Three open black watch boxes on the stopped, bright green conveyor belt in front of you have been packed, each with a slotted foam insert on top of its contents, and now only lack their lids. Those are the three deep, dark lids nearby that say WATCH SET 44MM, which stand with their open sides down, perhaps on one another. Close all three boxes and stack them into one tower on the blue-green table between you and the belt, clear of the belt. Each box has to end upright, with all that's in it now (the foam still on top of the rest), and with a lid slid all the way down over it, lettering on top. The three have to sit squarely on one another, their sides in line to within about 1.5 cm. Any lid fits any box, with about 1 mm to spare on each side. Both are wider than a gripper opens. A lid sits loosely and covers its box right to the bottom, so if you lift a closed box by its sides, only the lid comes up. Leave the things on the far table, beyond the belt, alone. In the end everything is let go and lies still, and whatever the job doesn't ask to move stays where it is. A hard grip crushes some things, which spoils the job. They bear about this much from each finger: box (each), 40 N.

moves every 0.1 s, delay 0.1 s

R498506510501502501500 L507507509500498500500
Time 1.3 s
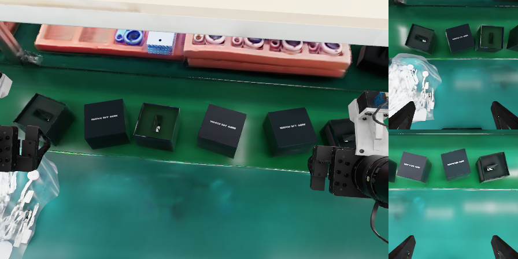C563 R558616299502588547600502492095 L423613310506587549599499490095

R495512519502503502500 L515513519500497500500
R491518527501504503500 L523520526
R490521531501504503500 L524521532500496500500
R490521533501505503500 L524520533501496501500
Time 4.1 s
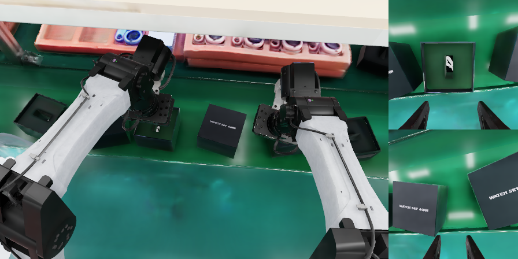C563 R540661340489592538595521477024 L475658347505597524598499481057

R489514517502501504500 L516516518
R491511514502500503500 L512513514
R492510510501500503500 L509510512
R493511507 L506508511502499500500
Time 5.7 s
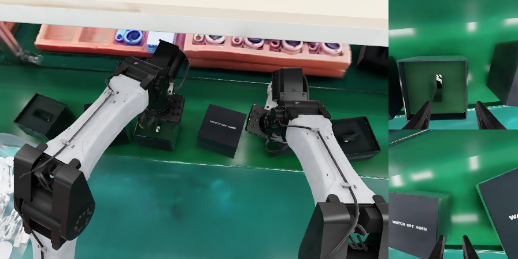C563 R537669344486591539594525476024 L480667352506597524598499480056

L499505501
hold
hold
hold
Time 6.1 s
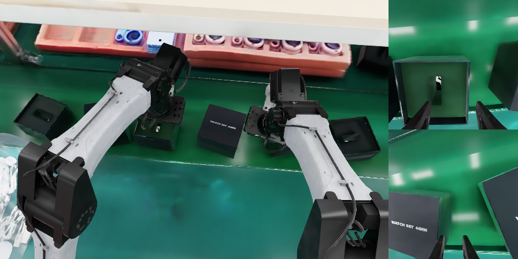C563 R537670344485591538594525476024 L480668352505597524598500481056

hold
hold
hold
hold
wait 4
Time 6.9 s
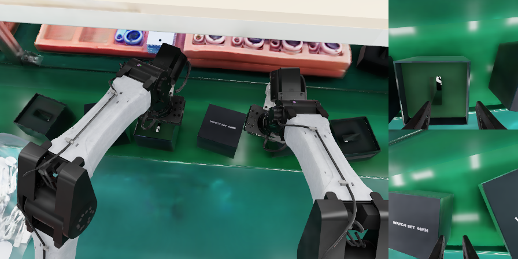C563 R537669345485591538594525476024 L480668352505597524598500481056

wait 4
L503507504502500500500
L505515508505499499500
L504523506504499499500
L503529502
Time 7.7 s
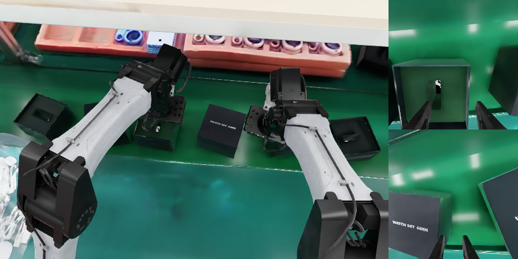C563 R537669345485591538594525476024 L480672353505597525598500482056

L503525502501500500500
L503522503
L502518502
L501515499
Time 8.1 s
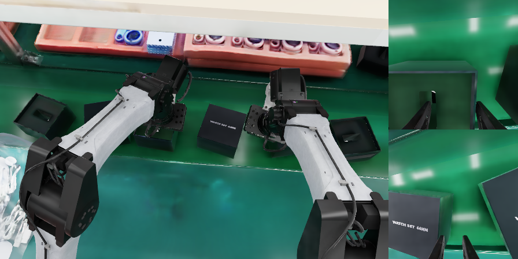C563 R537669345485591538594525476024 L480679353505597526598500482056

L501510499
L501507499
L501504499
L500503499
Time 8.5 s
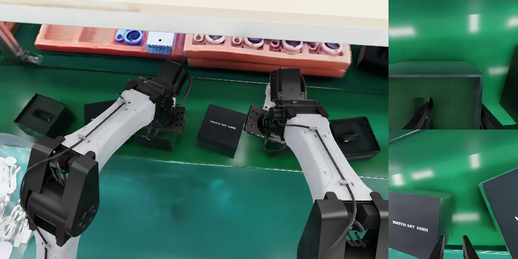C563 R537669345485591538594525476024 L480681353505596526598500482056

L500502499499500500495
L500502499499500501495
L500502498499500501492
L500501499499500500492
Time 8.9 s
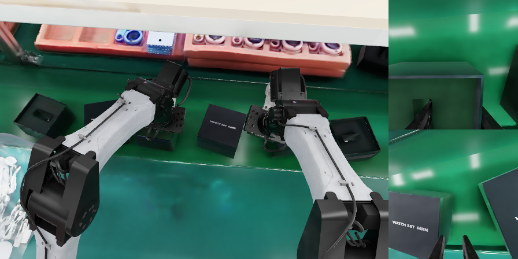C563 R537669345485591538594525476024 L480681353505596526598500482049

L501500499500500500492
L500500499500500500492
L500500499500500500492
L500500499500500500492
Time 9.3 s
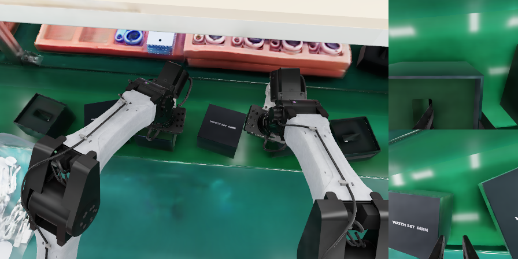C563 R537669345485591538594525476024 L481681353505596526598500482041

L500500499500500500495
L500500499500500500495
L497489495498500501506
L495478491496499502500
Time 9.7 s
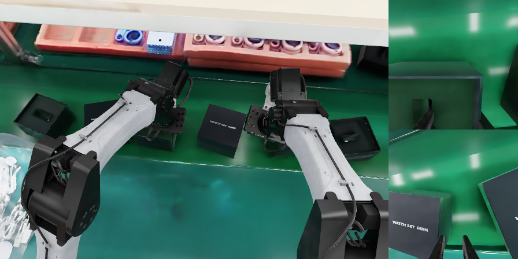C563 R537669345485591538594525476024 L480681352504597525598500482040

L495458489496499502500
L496439492497498501500
L495429488501498500500
L491427479502498499500
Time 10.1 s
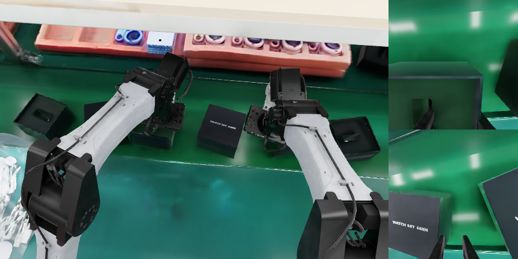C563 R537669345485591538594525476024 L480670352503597523599501483040

L484437461501497499500
L481438454503497499500
L480451451504497498500
L480465452504497499500
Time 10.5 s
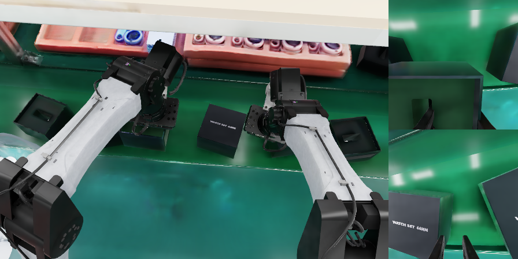C563 R537669345485591538594525476024 L474654337503597523599500485040

L483478460503497499500
L484488464503497499500
L485492466504498498500
L486493468506498498500
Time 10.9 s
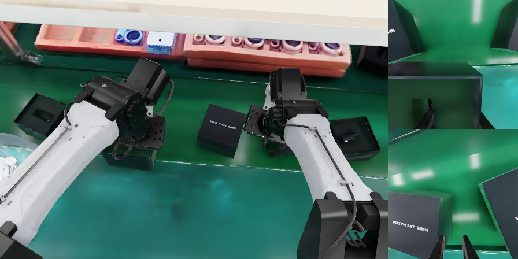C563 R537669345485591538594525476024 L469654325501598520599501487040

L488497472507498497500
L490502475508498497500
L490508477507498497500
L492513482506498497500
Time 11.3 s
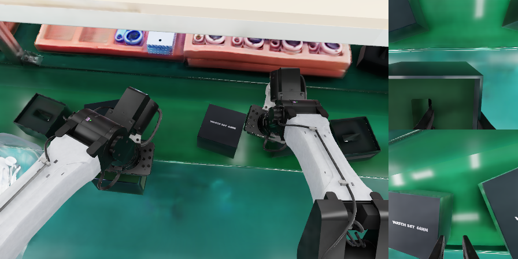C563 R537669345485591538594525476024 L463659311501598520599501488040

L495513490506498497500
L497512496506499497500
L499509499506499497500
L501503501507499497500
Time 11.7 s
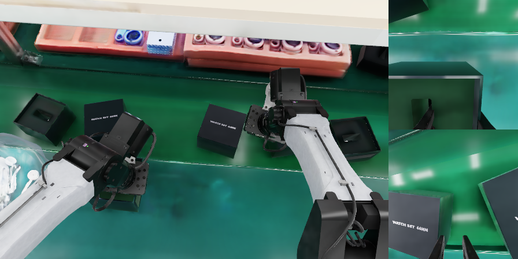C563 R537669345485591538594525476024 L461667307500598519599502489040

L502500503507499497500
L502499504507499497500
L501499505506499498500
L501500504505499498500
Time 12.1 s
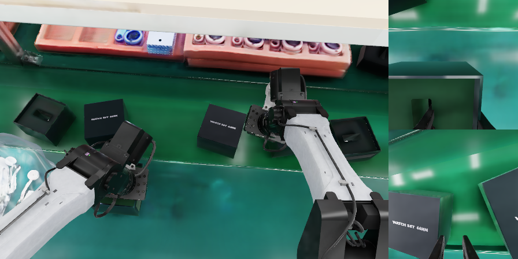C563 R537669345485591538594525476024 L461670306501598520599501490040

L501499505505500498500
L501500504505500499500
L501500503504500499500
L501498504504500499500
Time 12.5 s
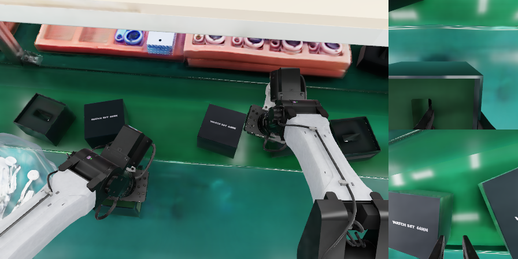C563 R537669345485591538594525476024 L461672306501598520599501490040

L501496504504500499500
L501495504504499499500
L500495504504499499500
L500495504504499499500
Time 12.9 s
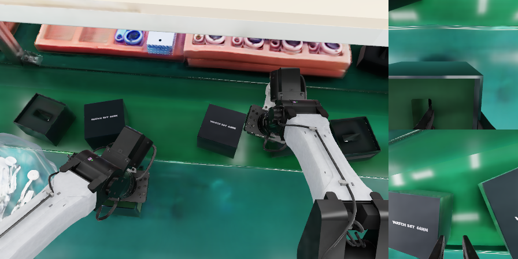C563 R537669345485591538594525476024 L461672306501598521599501490040

L500495504504500499500
L500494503503500499500
L500494503
L500495502
